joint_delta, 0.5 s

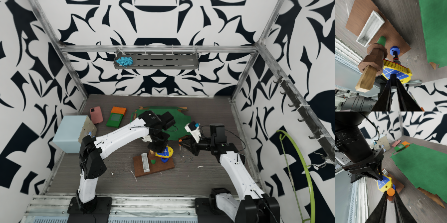R joints 5 63 41 -26 -57 -22, 249 -139 211, 29 87 -41, 84 -43 -32, 13. L joints -53 117 112 -79 10 -113, 227 -41 167, -9 -18 -98, 87 -49 1, 14. Camera -114 -63 914, 62 0 -78, 1 -100 1

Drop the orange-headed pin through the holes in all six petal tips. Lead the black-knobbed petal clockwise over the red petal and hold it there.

R543526485608412371495 L502503499496508506496
